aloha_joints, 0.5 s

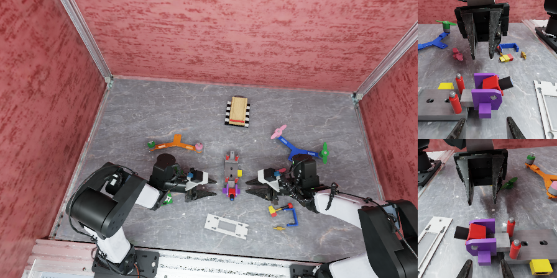R joints 17 98 32 17 -66 -42, 250 -70 80, -1 95 -30, 100 -1 -6, 26. L joints -21 107 25 54 65 26, 241 51 68, 2 -98 -21, -100 -2 0, 38. Camera 25 54 827, 47 3 -88, 8 -100 1
[-0.361, 1.869, 0.429, 0.936, 1.141, 0.462, 0.40, 0.294, 1.705, 0.567, 0.299, -1.157, -0.730, 0.27]

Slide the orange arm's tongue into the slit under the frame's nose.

[-0.257, 1.711, 0.581, 0.214, 1.151, 0.788, 0.40, 0.335, 1.900, 1.150, -0.121, -0.857, -0.762, 0.00]
